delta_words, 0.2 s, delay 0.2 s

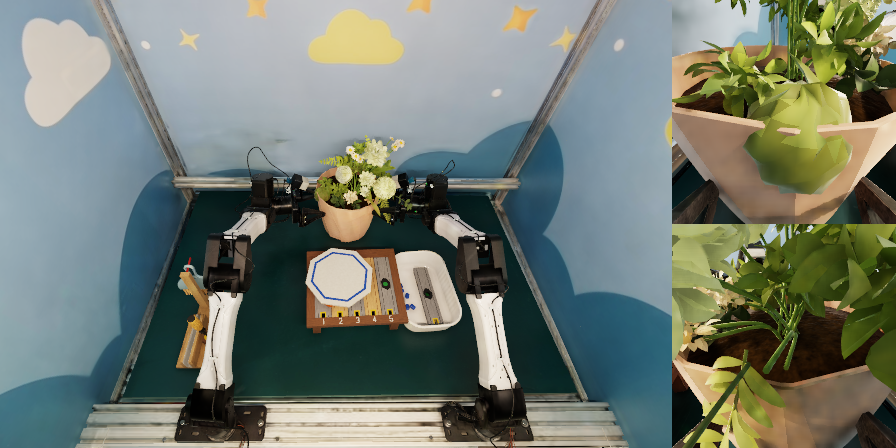R 147 753 719, -98 9 18, 18 4 98, 91. L -43 765 720, 98 10 19, 19 -4 -98, 90. Camera 890, 1 77 64, 100 -2 0

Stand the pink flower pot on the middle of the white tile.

R left 12 up 38 near 4 tipnear 2 cw 1 tipright 1 open 1 L right 21 up 71 near 10 cw 1 open 1
